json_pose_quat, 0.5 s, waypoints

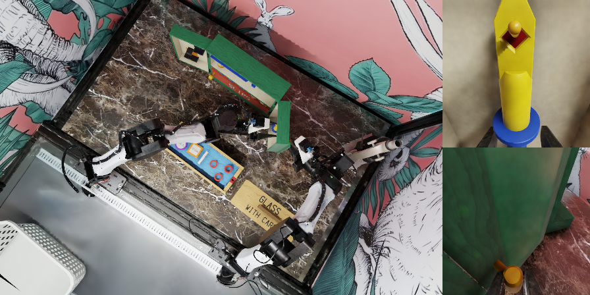R 456 -240 137, 31 87 -38, 94 -34 -1, 16. L 469 -165 119, 47 -88 -10, -88 -47 0, 39. Camera 203 -116 1229, 10 7 -99, 53 -85 0
{"right": {"position": [0.456, -0.240, 0.137], "rotation": [0.324, -0.682, -0.472, -0.454], "gripper": 0.016}, "left": {"position": [0.469, -0.165, 0.119], "rotation": [0.347, 0.635, -0.381, 0.576], "gripper": 0.039}}

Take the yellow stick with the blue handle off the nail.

{"right": {"position": [0.455, -0.240, 0.138], "rotation": [0.324, -0.683, -0.472, -0.453], "gripper": 0.012}, "left": {"position": [0.473, -0.166, 0.119], "rotation": [0.343, 0.634, -0.378, 0.581], "gripper": 0.018}}
